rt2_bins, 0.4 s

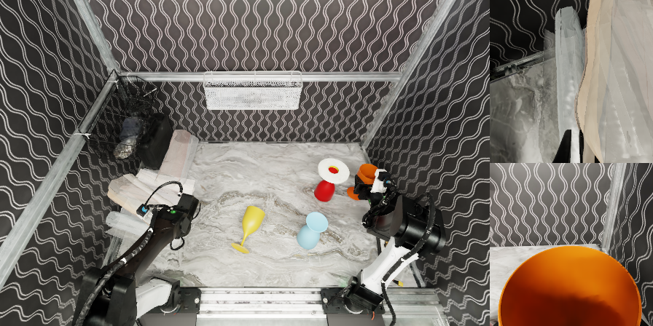R 428 -450 126, 100 -2 -9, -3 -100 -2, 79. L 210 371 116, 27 66 -70, 92 -40 -3, 7. Camera -120 56 908, 63 0 -78, 0 -100 0

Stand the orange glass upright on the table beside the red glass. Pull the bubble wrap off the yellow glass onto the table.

0 128 128 128 128 128 128 153 128 128 128 129 128 128 255
